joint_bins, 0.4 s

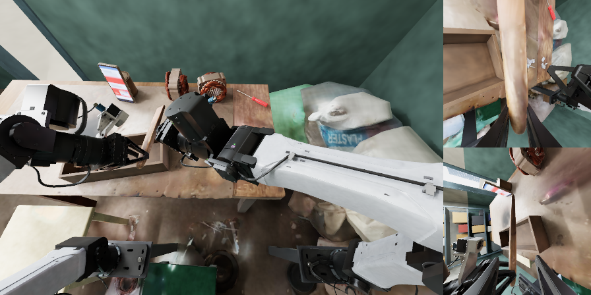R joints 59 106 79 -7 3 75, 286 147 180, 47 69 -55, -8 -59 -80, 56. L joints 1 68 53 -59 34 -7, 235 219 154, 25 -56 -79, -3 -82 57, 26. Camera 53 9 563, 46 1 -89, 2 -100 0

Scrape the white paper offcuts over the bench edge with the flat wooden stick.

128 128 129 128 128 128 149 129 128 127 128 128 128 0
